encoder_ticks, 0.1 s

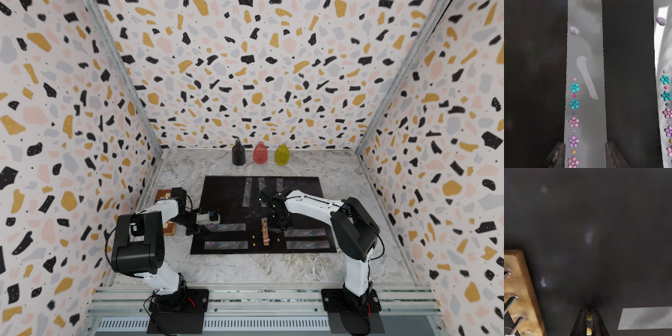R joints 43 113 78 -56 -1 41, 256 -63 25, -2 -1 -100, 4 -100 0, 6. L joints 6 94 46 -39 33 93, 265 238 28, 10 -54 -84, -100 -6 -8, 31. Camera -122 60 878, 65 -1 -76, 0 -100 1
2537,3334,2932,1408,2042,2512,6,2120,3118,2571,1600,2421,3102,31

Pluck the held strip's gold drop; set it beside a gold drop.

2540,3328,2922,1423,2048,2506,1,2117,3138,2576,1551,2440,3119,20
